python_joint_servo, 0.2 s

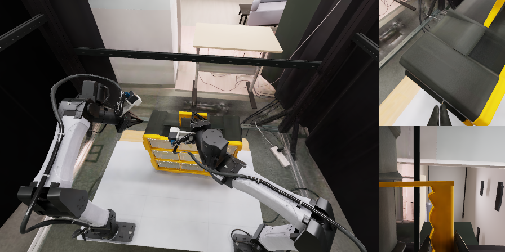R joints 52 83 69 14 34 -92, 351 -7 383, 94 33 0, -1 3 100, 21. L joints 3 88 103 -73 44 45, 344 213 341, 43 -66 -61, -83 -56 3, 0. Camera -86 -14 859, 63 4 -77, 9 -100 2
right.servo_j([0.915, 1.443, 1.202, 0.239, 0.585, -1.606])
right.gripper.move(0.021)
left.servo_j([0.058, 1.539, 1.805, -1.278, 0.765, 0.787])
left.gripper.move(0.000)

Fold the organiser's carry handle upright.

right.servo_j([0.906, 1.445, 1.208, 0.252, 0.594, -1.606])
right.gripper.move(0.014)
left.servo_j([0.066, 1.512, 1.830, -1.259, 0.831, 0.786])
